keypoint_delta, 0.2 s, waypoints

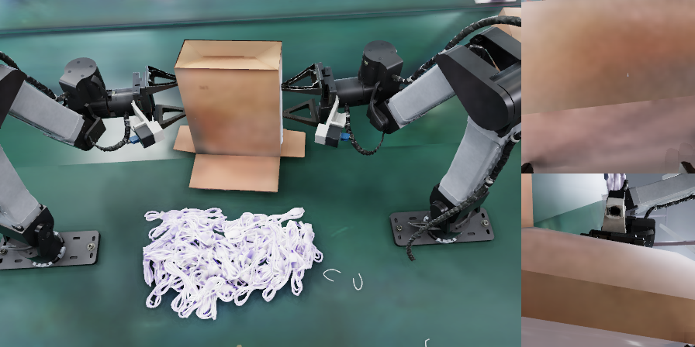R 44 665 478, -99 6 -10, -7 -100 3, 86. L -174 679 499, 98 7 16, -5 99 -16, 85. Camera 809, -1 90 43, 100 2 0

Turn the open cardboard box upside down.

R496476498501500504498509511 L510470494501502489502492487
